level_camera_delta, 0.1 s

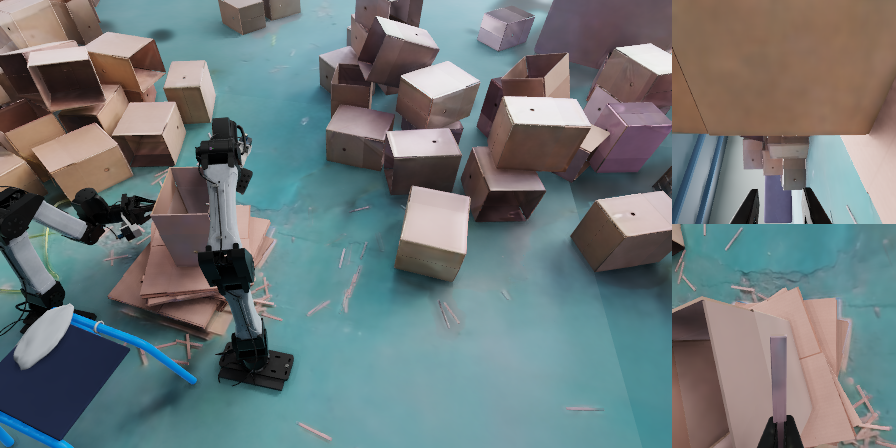R -282 731 773, -19 85 49, 92 33 -22, 6. L -574 907 854, 97 0 25, 0 100 0, 28. Camera 1079, 0 76 65, 100 -1 0

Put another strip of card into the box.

R453476481506487503494 L500500500500500500501
